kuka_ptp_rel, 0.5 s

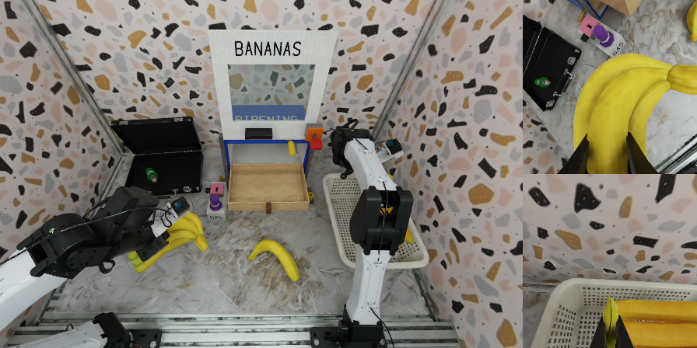R joints -1 125 118 -84 62 84, 416 -463 210, -2 -88 -48, -100 -3 10, 9. L joints -41 63 72 -68 -16 18, 216 177 249, 55 -13 -82, -70 -60 -38, 31. Camera -60 -57 795, 64 -2 -77, -1 -100 1

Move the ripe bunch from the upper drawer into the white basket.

R: PTP_REL {A1 -0.06, A2 0.20, A3 -11.56, A4 11.61, A5 -0.30, A6 0.04}
R: GRIP(0.0)
L: PTP_REL {A1 -3.04, A2 12.58, A3 7.77, A4 6.95, A5 0.21, A6 0.98}
L: GRIP(0.0)
